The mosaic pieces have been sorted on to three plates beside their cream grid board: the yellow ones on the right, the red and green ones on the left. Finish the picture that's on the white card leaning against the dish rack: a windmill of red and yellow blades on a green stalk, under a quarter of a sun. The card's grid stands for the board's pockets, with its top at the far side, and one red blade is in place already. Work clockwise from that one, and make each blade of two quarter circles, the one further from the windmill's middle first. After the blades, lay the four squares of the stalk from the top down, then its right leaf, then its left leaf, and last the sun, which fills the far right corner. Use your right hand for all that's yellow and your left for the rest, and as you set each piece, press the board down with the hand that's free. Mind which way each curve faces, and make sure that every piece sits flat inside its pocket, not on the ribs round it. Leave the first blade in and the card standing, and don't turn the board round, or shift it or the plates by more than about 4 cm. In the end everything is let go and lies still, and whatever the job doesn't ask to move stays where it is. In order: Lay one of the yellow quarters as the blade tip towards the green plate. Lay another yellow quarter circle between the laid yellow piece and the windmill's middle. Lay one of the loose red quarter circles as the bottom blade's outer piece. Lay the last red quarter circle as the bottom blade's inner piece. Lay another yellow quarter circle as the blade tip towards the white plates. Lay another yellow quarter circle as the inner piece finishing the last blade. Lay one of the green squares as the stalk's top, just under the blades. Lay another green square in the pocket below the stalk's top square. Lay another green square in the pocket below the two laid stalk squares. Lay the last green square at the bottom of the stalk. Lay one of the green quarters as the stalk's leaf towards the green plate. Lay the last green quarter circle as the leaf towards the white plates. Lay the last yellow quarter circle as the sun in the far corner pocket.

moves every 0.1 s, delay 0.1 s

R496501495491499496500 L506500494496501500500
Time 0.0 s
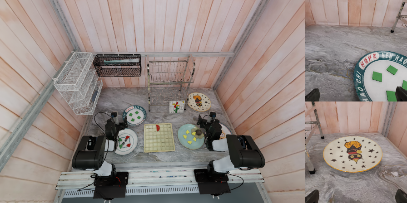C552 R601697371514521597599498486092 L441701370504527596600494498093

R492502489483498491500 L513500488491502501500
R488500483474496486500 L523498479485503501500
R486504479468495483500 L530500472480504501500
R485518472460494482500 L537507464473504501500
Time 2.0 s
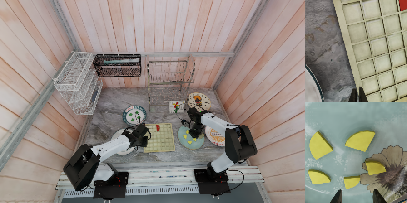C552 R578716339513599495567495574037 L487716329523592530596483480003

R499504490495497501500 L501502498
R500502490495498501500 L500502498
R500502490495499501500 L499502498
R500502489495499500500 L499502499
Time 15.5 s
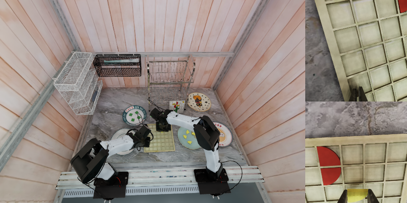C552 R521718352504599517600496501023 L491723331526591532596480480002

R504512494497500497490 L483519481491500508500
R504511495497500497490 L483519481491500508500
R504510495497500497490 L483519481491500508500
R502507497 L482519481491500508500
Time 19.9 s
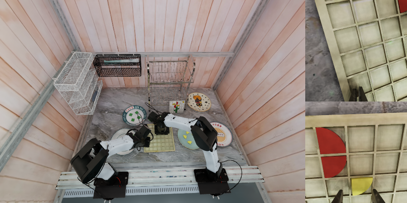C552 R520721347506599513600493501034 L491723331526591532596480480002

R498498502 L483519481491500508500
R497498502 L483519481491500508500
R497499501 L483519481491500508500
R497499501 L483519481491500508500
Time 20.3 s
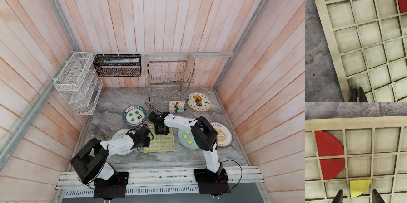C552 R519721348506599514600493501034 L491723331526591532596480480002

R498499501 L483519481491500508500
R498499501 L483519481491500508500
R498499500 L483519481491500508500
R498499500 L483519481491500508500
L483519481491500508500
L483519481491500508500
L483519481491500508500
L483519481491500508500
L483519481491500508500
R500491499 L483519481491500508500
R500482499 L482519481491500508500
R504469499 L483519481491500508500
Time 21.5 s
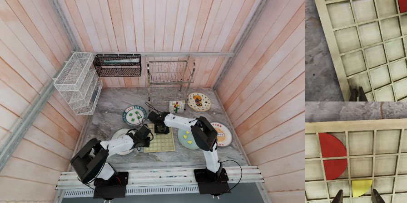C552 R519720348506599515600494501034 L491723331526591532596480480002

R508459497 L483519481491500508500
R526455492495504501500 L483519481491500508500
R542453490492507503500 L482519481491500508500
R564464487488510504500 L483519481491500508500
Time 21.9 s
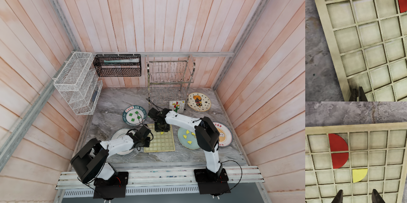C552 R522708349504599513600496497034 L491723331526591532596480480002

R577479482486510503500 L483519481491500508500
R580499475483508502505 L483519481491500508500
R573510474483507503505 L483519481491500508500
R559519477484505504500 L483519481491500508500
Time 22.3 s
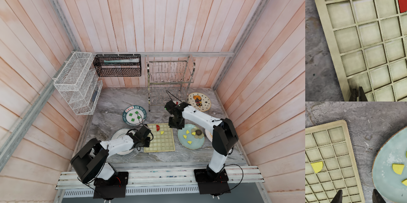C552 R548704347502600500598498480038 L491723331526591532596480480002

R548523480486504505500 L483519481491500508500
R531527485489501505500 L482519481491500508500
R518529489492500505500 L482519481491500508500
R506527493496498504500 L483519481491500508500
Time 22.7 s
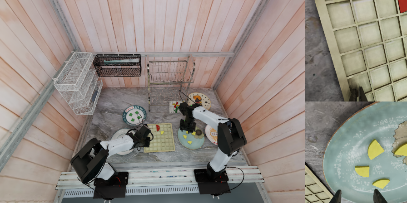C552 R562712344500599488596497472038 L491723331526591532596480480002

R501527494498497503500 L483519481491500508500
R499521494498497503500 L483519481491500508500
R499513494498497502500 L483519481491500508500
R499507495498497502500 L483519481491500508500
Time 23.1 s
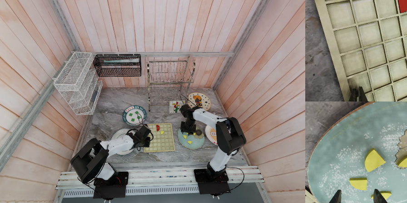C552 R562717344498599488596499473038 L491723331526591532596480480002

R500506494497498501500 L483519481491500508500
R501506493497498501500 L483519481491500508500
R501506492496498500500 L482519481491500508500
R501505492497498500500 L482519481491500508500
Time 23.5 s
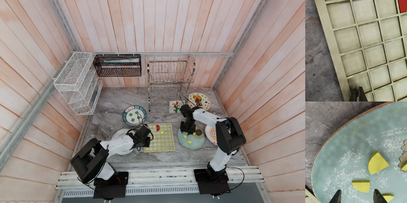C552 R562718344497599488597500474038 L491723331526591532596480480002

R501504494497499500500 L483519481491500508500
R501502496 L483519481491500509500
R501500498 L483519481491500509500
L482519481491500508500
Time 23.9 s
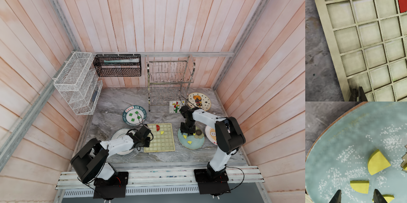C552 R562719343497599486597499475038 L491723331526591532596480480002

L483519481491500508500
L483519481491500508500
L483519481491500508500
R501503498 L483519481491500508500
R500506498 L483519481491500508500
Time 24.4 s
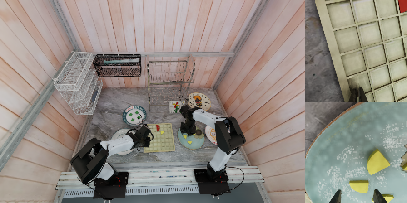C552 R562719342497599486597499475038 L491723331526591532596480480002

R500508498 L483519481491500508500
R499509501 L483519481491500508500
R498508504 L483519481491500508500
R498508505 L483519481491500508500
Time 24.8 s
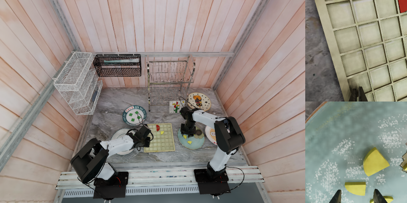C552 R563721341498599484597498475038 L491723331526591532596480480002

R498506505 L483519481491500508500
R498504504 L483519481491500508500
R498504504 L483519481491500508500
R498504504 L483519481491500508500
R498504504 L483519481491500508500
R498504504 L483519481491500508500
R498504504 L483519481491500508500
R498504504 L483519481491500508500
R498499504 L483519481491500508500
R498494504 L483519481491500508500
R498494504 L483519481491500508500
R499494505 L483519481491500508500
R499494505 L483519481491500508500
R499494505 L483519481491500508500
R499494505 L483519481491500508500
R499494505 L483519481491500508500
R499494505 L483519481491500508500
R499495504 L483519481491500508500
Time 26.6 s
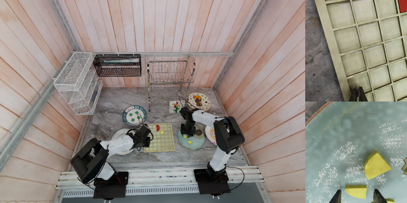C552 R563721342498599484597498475038 L491723331526591532596480480002

R499496502 L483519481491500508500
R500497500 L483519481491500508500
R500497500 L483519481491500508500
R499498501 L483519481491500508500
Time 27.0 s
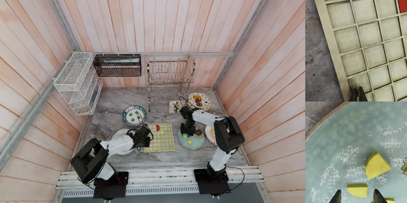C552 R563721342498599485597498475038 L491723331526591532596480480002

R499498501 L483519481491500508500
R499498501 L483519481491500508500
L483519481491500508500
L483519481491500508500
L483519481491500508500
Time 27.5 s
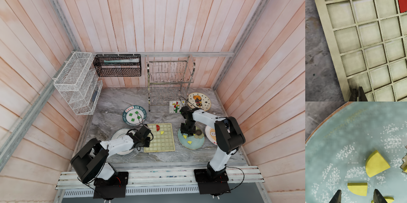C552 R563720342497599485597499475038 L491723331526591532596480480002

L483519481491500508500
L483519481491500508500
R499504500 L483519481491500508500
R499507500 L483519481491500508500
R499509501 L483519481491500508500
R499511500 L482519481491500508500
R500510499 L483519481491500508500
R500510498 L483519481491500508500
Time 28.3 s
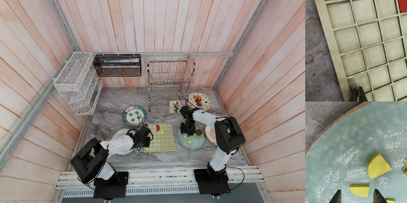C552 R562720343496599487597500475038 L491723331526591532596480480002

R501510496 L483519481491500508500
R501510496 L483519481491500508500
R501510496 L483519481491500508500
R502510495 L483519481491500508500
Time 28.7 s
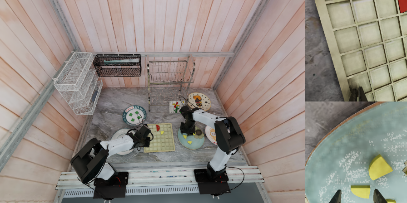C552 R562720343496599488597500475038 L491723331526591532596480480002

R502509495 L483519481491500508500
R501508496 L482519481491500508500
R500505499 L482519481491500508500
R500504499 L483519481491500508500
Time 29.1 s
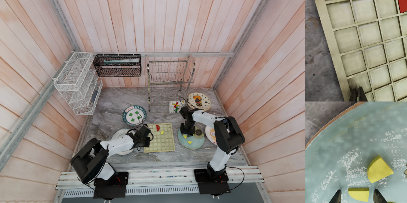C552 R562722342497599486597500475038 L491723331526591532596480480002

R501504499 L483519481491500508500
R500504499 L483519481491500508500
R500505499 L483519481491500508500
R500505499499500500476 L483519481491500508500
R501505499499500500476 L483519481491500508500
R502505498499500499486 L483519481491500508500
R502504497499500498491 L483519481491500508500
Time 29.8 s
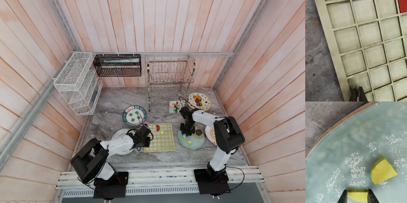C552 R562722343495599487597501474023 L491723331526591532596480480002

R502504497499500498491 L482519481491500508500
R503504498499500498491 L482519481491500508500
R503496498 L483519481491500508500
R503487498 L483519481491500508500
R496474499500499499490 L483519481491500508500
R490462501501497499490 L483519481491500508500
R471458507506494500490 L483519481491500509500
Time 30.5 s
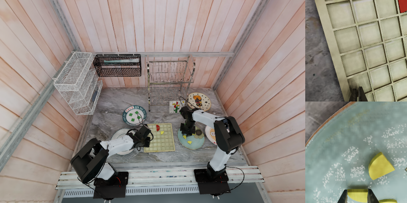C552 R561719343496599485597500475023 L491723331526591532596480480002

R456459508510492501490 L483519481491500508500
R441468509512490501490 L482519481491500508500
R432475511513490500490 L483519481491500508500
R431485515513491500490 L483519481491500508500
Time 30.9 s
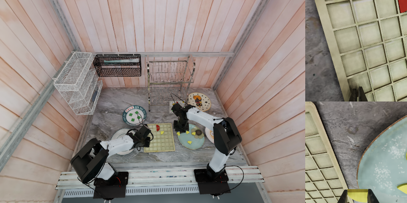C552 R542710345495600495599504489023 L491723331526591532596480480002

R433494516513492499490 L483519481491500508500
R441500517513494499490 L483519481491500508500
R446501519514494500490 L483519481491500508500
R457505518514494501490 L483519481491500508500
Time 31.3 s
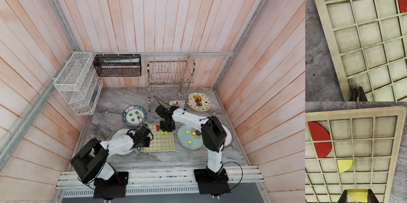C552 R522713347497600503600503501023 L491723331526591532596480480002

R466509517514495501490 L483519481491500508500
R478510515511497501490 L483519481491500508500
R485509514509499502490 L482519481491500508500
R491502512507500502490 L483519481491500508500
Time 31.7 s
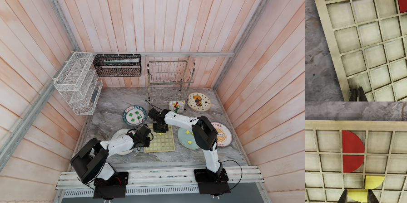C552 R514719349497600509600502507023 L491723331526591532596480480002

R494497509506500502490 L483519481491500508500
R496495507505500501490 L483519481491500508500
R498495505504500500490 L483519481491500508500
R498495504503500500490 L482519481491500508500
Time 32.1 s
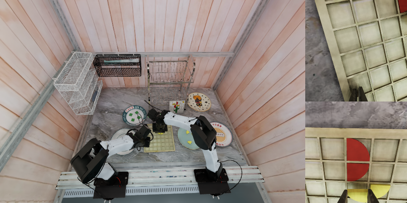C552 R513720350496599511600503507023 L491723331526591532596480480002

R499495503503500500490 L483519481491500508500
R498495503 L483519481491500508500
R498495502 L483519481491500508500
R498495501 L483519481491500508500
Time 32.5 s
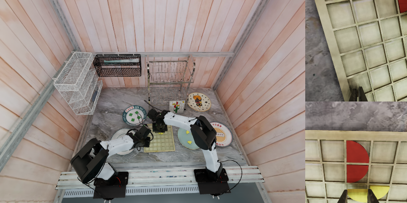C552 R513720350497599513600502507023 L491723331526591532596480480002

R498495501 L483519481491500508500
R499496501 L483519481491500508500
R499496502 L482519481491500508500
R499496501 L482519481491500508500
R499496501 L483519481491500508500
R499496501 L483519481491500508500
R499496501 L483519481491500508500
R499496501 L483519481491500508500
R499496501 L483519481491500508500
R499496501 L483519481491500509500
R499496501 L482519481491500508500
R499497501 L482519481491500508500
